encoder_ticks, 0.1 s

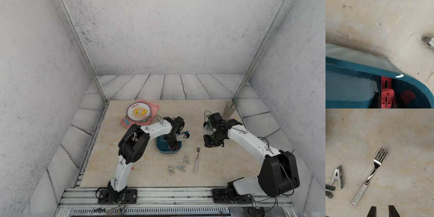R joints 17 81 59 -60 -8 6, 245 -204 120, 11 18 -98, 19 -97 -16, 16. L joints -45 122 91 -57 12 24, 265 -8 45, -12 -18 -98, -92 -34 17, 11. Camera -139 59 879, 67 0 -74, 0 -100 -1
2243,2972,2724,1367,1958,2121,16,1537,3441,3084,1399,2187,2320,11

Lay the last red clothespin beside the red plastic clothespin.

2243,2972,2724,1367,1958,2121,15,1550,3402,3165,1282,2187,2334,6
